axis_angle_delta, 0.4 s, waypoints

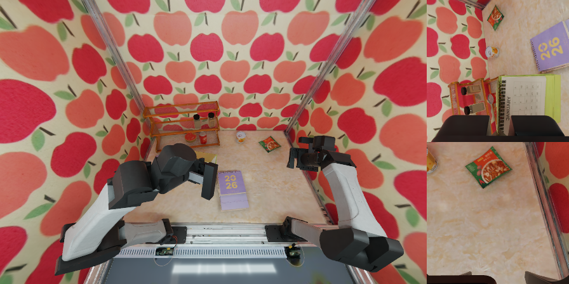R 267 -372 200, 55 -9 -83, -17 -98 0, 74. L 204 136 391, 64 -45 -62, -63 14 -76, 0. Camera -58 62 799, 65 0 -76, -1 -100 -1

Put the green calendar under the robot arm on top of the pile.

right position: 0.0 0.0 0.0; gripper: 7.4
left position: -9.8 -14.7 -0.8; rotation: -0.15 -0.92 0.36 15.7; gripper: 0.0
